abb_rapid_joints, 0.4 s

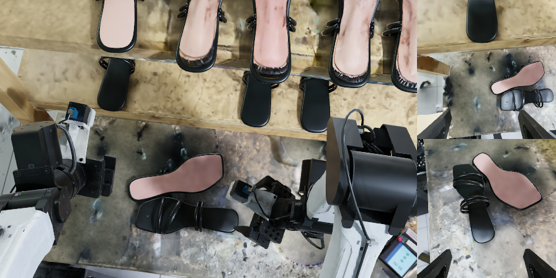R joints -4 132 30 20 -40 -74, 245 -85 128, 16 64 -75, 96 -29 -4, 84. L joints 12 72 24 -9 10 16, 280 210 293, 57 -5 -82, -12 -99 -2, 80. Camera 55 -22 1069, 34 3 -94, 9 -100 0
T_ROB_R: MoveAbsJ [-4.2,131.8,30.4,20.0,-40.5,-73.6], vmax, fine, tool0;
T_ROB_R: g_MoveTo 84.3;
T_ROB_L: MoveAbsJ [12.1,71.6,23.9,-8.6,10.2,16.1], vmax, fine, tool0;
T_ROB_L: g_MoveTo 79.9;

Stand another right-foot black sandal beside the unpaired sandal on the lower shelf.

T_ROB_R: MoveAbsJ [0.1,141.4,36.8,20.1,-43.7,-81.7], vmax, fine, tool0;
T_ROB_R: g_MoveTo 84.5;
T_ROB_L: MoveAbsJ [24.5,70.9,26.1,-16.4,19.8,31.0], vmax, fine, tool0;
T_ROB_L: g_MoveTo 80.6;
